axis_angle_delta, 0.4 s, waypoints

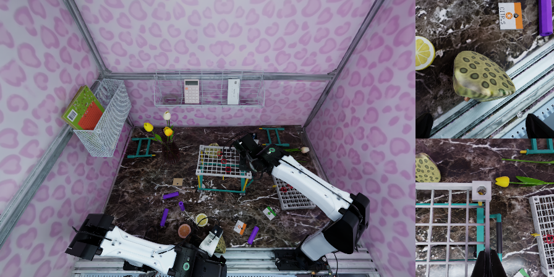R 330 -115 220, 54 -8 -84, -9 -100 4, 4. L 26 59 87, 40 -32 -86, -58 -81 3, 92. Camera -81 59 886, 63 1 -77, 0 -100 -1

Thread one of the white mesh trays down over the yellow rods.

right position: 0.2 0.2 -0.5; rotation: 0.96 -0.19 0.19 0.1; gripper: 0.0
left position: 0.0 0.0 0.0; rotation: 0.70 -0.70 0.14 0.1; gripper: 9.2
